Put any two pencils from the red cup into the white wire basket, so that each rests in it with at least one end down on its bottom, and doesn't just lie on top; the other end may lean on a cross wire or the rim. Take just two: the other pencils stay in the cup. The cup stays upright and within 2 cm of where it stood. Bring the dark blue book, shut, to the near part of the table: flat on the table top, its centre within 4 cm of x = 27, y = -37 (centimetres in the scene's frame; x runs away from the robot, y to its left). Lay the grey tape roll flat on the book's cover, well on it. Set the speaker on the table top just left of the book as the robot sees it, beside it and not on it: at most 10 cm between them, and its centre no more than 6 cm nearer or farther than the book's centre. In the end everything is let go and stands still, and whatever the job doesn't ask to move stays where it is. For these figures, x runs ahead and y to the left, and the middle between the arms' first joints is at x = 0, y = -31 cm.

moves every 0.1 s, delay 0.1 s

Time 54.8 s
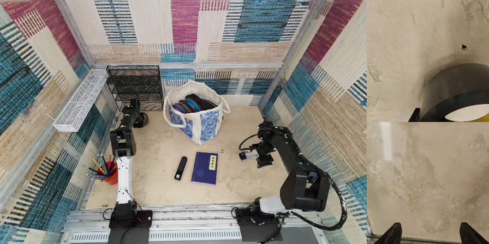C550 R597692343501600499485501599067 L425717426499594534493466594017

L516462451493512502490
L523459457496511501490
L527457468500511501490
L533462472501511501490
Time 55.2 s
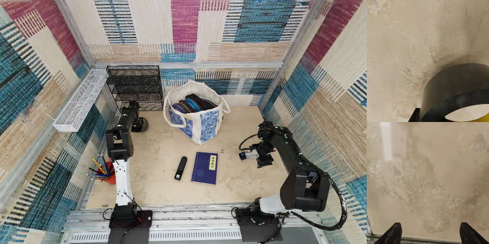C550 R597692343501600499485501599067 L427713410500598522500478598017

L537468470500512501490
L538473467499511501490
L527476476500509501490
L526475476501508501490
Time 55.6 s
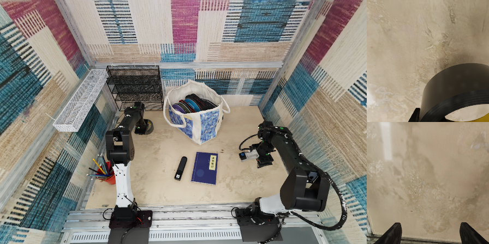C550 R597692343501600499485501599067 L437708401502598518509482598017

L527475474501508501490
L531474468500509501490
L525474477502508501490
L526475476501508501490
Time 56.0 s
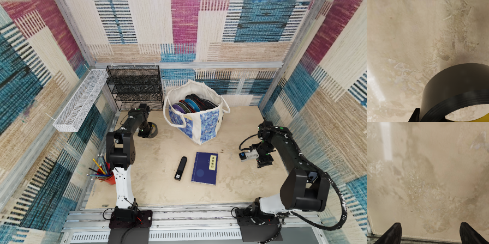C550 R597692343501600499485501599067 L445705393503599515516485598017

L526477472500507501490
L529478466498508501490
L522479472499506501490
L524478472499506501490
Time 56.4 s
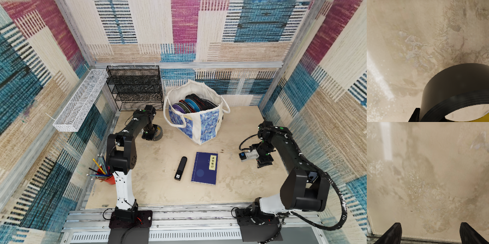C550 R597692343501600499485501599067 L454703386504599512524488596017

L525479470499506501490
L528479463498506501490
L521481470499505501490
L523480471499505501490
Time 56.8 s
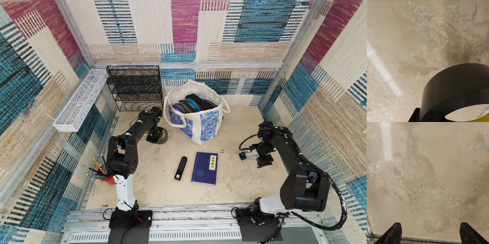C550 R597692343501600499485501599067 L462700378504600508531491595017

L524481470499505501490
L528482465498507502490
L533481462498509502490
L535481463498509502490
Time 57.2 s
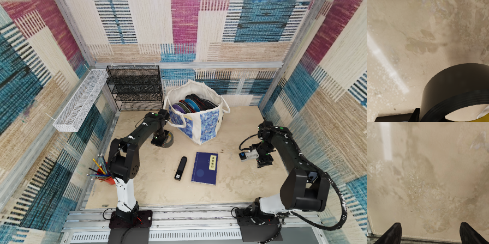C550 R597692343501600499485501599067 L471698370504600505538494592017

L533483464498508502490
L532485466499509502490
L533484468499509502490
L534483470500510501490
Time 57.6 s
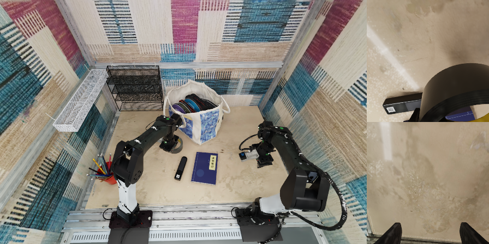C550 R597692343501600499485501599067 L483697361503600501549498587017

L521483480501506501490
L523485483501507501490
L526487482501508501490
L534489479500510501490
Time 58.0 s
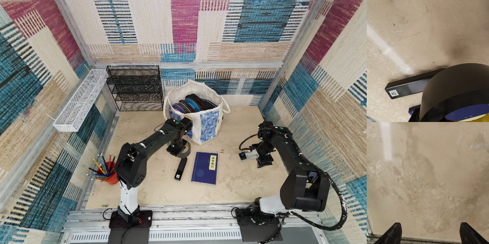C550 R597692343501600499485501599067 L493694354503600501557498582017

L526494482499508502490
L526500483499508503490
L527503483499508502490
L534503483499510502490
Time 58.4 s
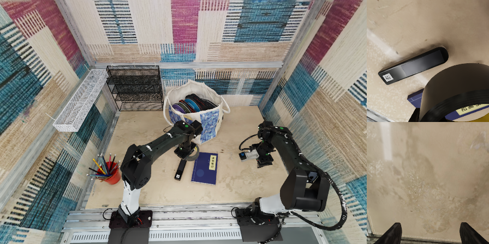C550 R597692343501600499485501599067 L503693349503600501565498576017

L529501485500509501490
L525504486500508501490
L519506487500507501490
L518506490500507501490
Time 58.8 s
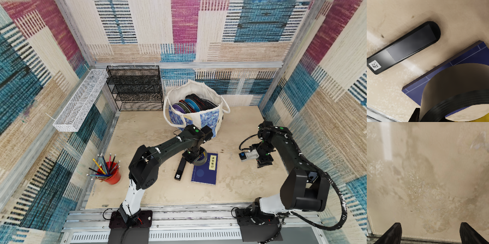C550 R597692343501600499485501599067 L513696345502600500572499569017

L519506491500506501490
L518504491500506500490
L515502493501505500490
L509499495501504499490
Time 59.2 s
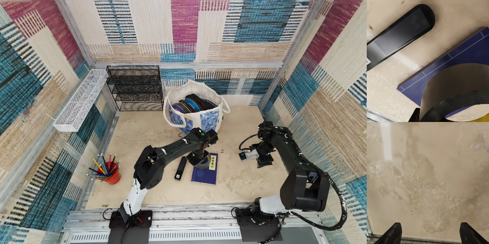C550 R597692343501600499485501599067 L518699342500600498576501565017

L508499496501504500490
L508500496501504500490
L509502494500504500490
L509503493500504501490
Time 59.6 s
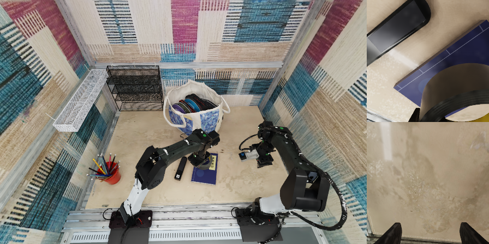C550 R597692343501600499485501599067 L520700342500600498577501564017

L509502494500504500490
L507500495500503500490
L505498496
L504496497
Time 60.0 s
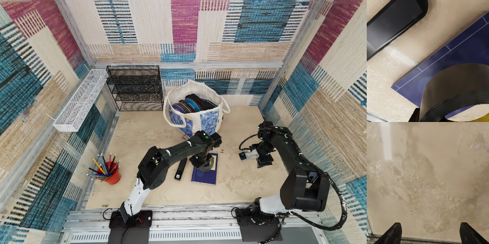C550 R597692343501600499485501599067 L521702340499600498578502563017

L503496497
L503496497
L502497497
L503497497
L503497497
L503497497
L502497496
L502496496
L502497496
L501497497
L501497497
L501497497
L501497497
L501497497
L501497498
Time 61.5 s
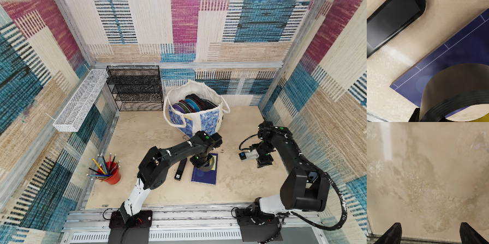C550 R597692343501600499485501599067 L522702340500600498578501562017

L500497498
L499497499
L498498499
L498498499
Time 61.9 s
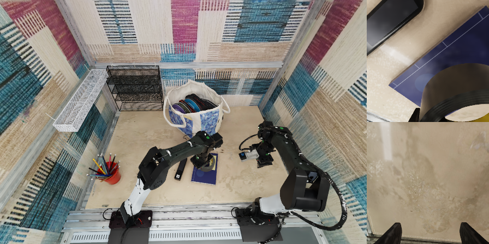C550 R597692343501600499485501599067 L522701340500600498579501562017

L498499499
L498499499
L498499499
L502504502501501499490
L506508504502501498490
L507517505
L506525504
L501530501500501501490
L499531500499500502490
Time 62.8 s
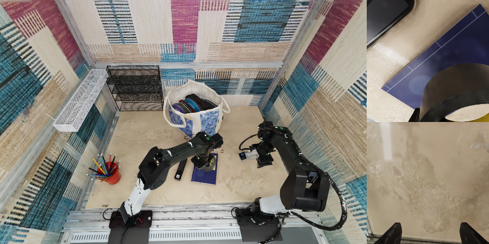C550 R597692343501600499485501599067 L524704341502600500579498561017

L498524499
L498517499499500501490
L498512499
L499508500
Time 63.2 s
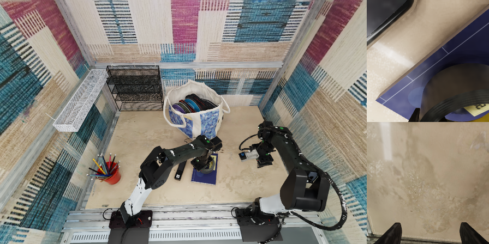C550 R597692343501600499485501599067 L524710341501600499579500561017

L498508499
L498508499
L498508499499500501529
L498508499499500501529
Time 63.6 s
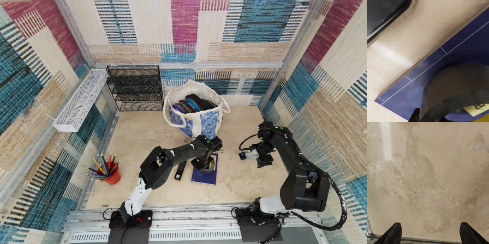C550 R597692343501600499485501599067 L524710341501600499579500561021

L497508499499500501521
L497508499
L497508498
L496508497
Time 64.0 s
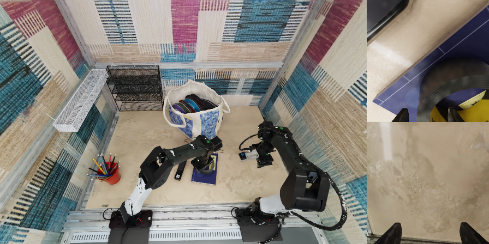C550 R597692343501600499485501599067 L524710341502600499579499561045

L489499492497500505500
L482491488494500509500
L479472494498505509500
L481454502503510507500
L470457504505513508500
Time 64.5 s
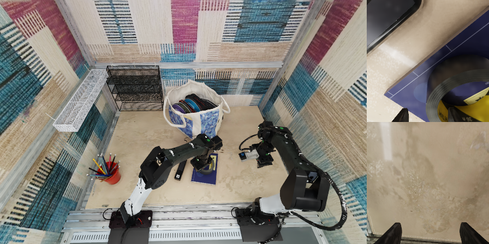C550 R597692343501600499485501599067 L522706340498600498580503560045

L457463501505514510500
L446468498505514511500
L454476499504510509500
L453479501504509509492
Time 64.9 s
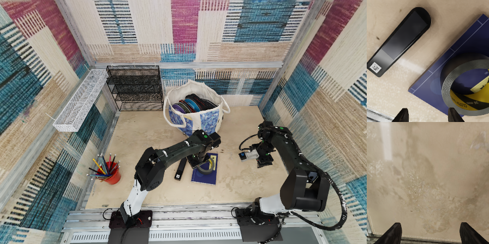C550 R597692343501600499485501599067 L514697340492600502587506548045

L453482502504510510492
L446482501505512512495
L456482502504509509500
L456482501505509509495
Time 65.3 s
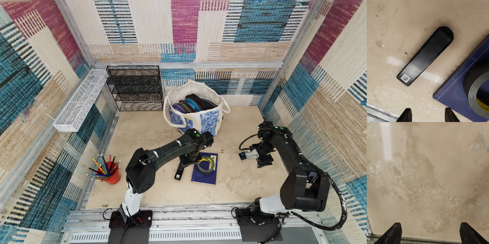C550 R597692343501600499485501599067 L503693340485599506591511540038

L453484501505510510495
L445485500505511512500
L455485502504509509500
L455484502505509510500
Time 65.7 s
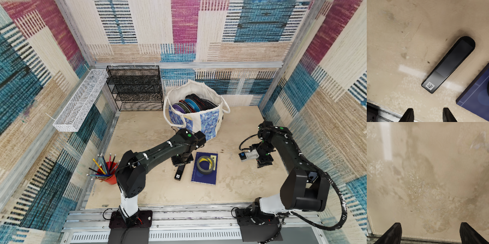C550 R597692343501600499485501599067 L491689340479597510593517532033

L453486501505510511500
L446487499505511513500
L455487501504509510500
L456486502505509511500
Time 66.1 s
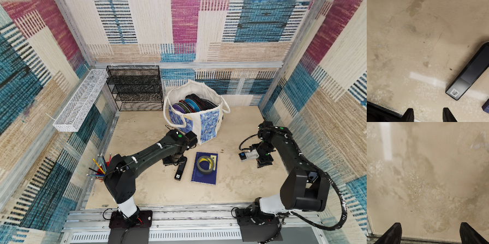C550 R597692343501600499485501599067 L480686340473595515594523524033

L453488501505510512500
L446488499505511514500
L456488501505509511500
L458487502506509511500
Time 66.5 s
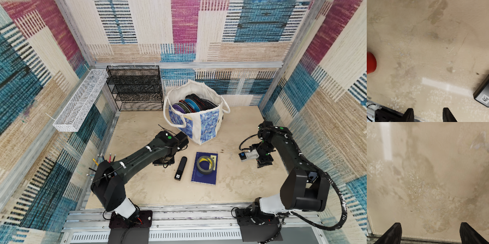C550 R597692343501600499485501599067 L467684340466592520593532516033

L456489502506509512500
L449490500507509514500
L459489501507507512500
L460488502507508512500
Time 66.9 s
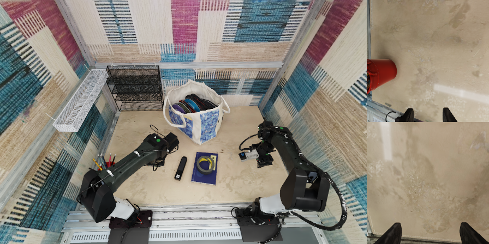C550 R597692343501600499485501599067 L455681339459588526591540510033

L457489502507508514500
L449489500508507516500
L460489500507506513500
L464489500508504512500
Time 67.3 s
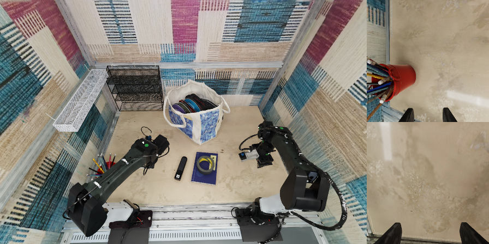C550 R597692343501600499485501599067 L443679338452582532587549506033

L468492499507502511500
L467494497506500510500
L470492497507500509500
L475493498506500508500
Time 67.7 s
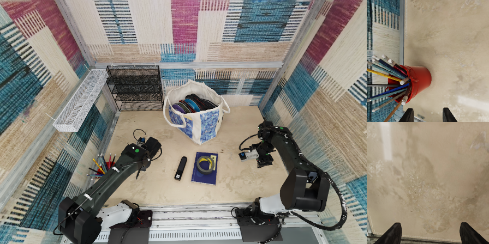C550 R597692343501600499485501599067 L434678336447576536583555505033

L480494499506500507500
L483496499505499505500
L485497498505498504500
L485497497505497504500
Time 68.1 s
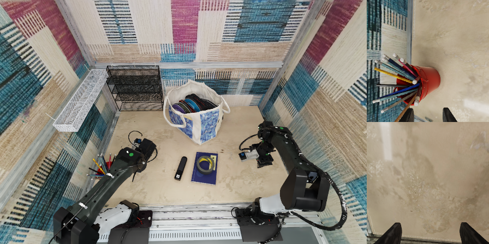C550 R597692343501600499485501599067 L429677335444574538581558506033

L486498497505497503500
L486498497505496503500
L487498497505496503500
L490498499505497503500
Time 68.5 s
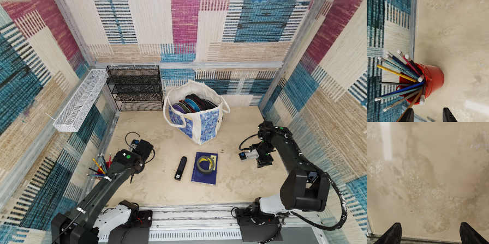C550 R597692343501600499485501599067 L427677334443573538580559508033

L492498500504498503500
L493497501504498502500
L493497501504498502500
L493497501504498502500
